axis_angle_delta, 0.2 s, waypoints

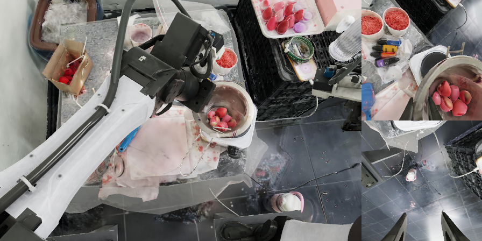R 235 -365 230, -2 1 -100, 89 -46 -2, 44. L 333 -97 160, 17 -53 -83, -68 -68 29, 17. Camera 118 1 682, 28 -8 -96, -10 -99 5

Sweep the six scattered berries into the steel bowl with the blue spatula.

right position: 0.7 -0.3 0.1; rotation: -0.08 -0.53 -0.84 1.3; gripper: 4.6
left position: 0.3 -1.7 -0.9; rotation: 0.85 -0.52 -0.11 1.2; gripper: 0.1
